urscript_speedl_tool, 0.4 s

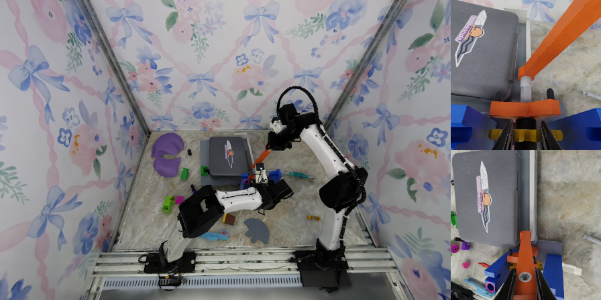R 202 667 542, -34 91 25, 94 33 10, 20. L 154 775 438, -3 54 84, 99 -10 10, 28. Camera 900, 0 78 62, 100 0 0

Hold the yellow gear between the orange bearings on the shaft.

speedl(in_tool([-0.018, 0.000, -0.005, -0.01, -0.01, -0.01]), a=5) # right
rq_move(238) # right
speedl(in_tool([0.000, 0.000, 0.000, 0.00, 0.00, 0.00]), a=5) # left
rq_move(178) # left
